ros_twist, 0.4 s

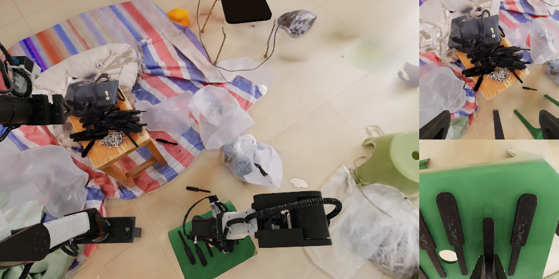R -4 -91 -81, 0 0 -100, 34 -94 0, 9. L 273 352 312, 49 -2 -87, 0 -100 2, 94. Camera -33 -48 837, 38 0 -92, -2 -100 -1

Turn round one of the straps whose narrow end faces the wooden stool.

right_twist: {linear: {x: 0.000, y: 0.000, z: 0.001}, angular: {x: 0.00, y: 0.00, z: 0.00}}
right_gripper: {position: 0.000}
left_twist: {linear: {x: 0.000, y: 0.000, z: 0.000}, angular: {x: 0.00, y: 0.00, z: 0.00}}
left_gripper: {position: 0.094}
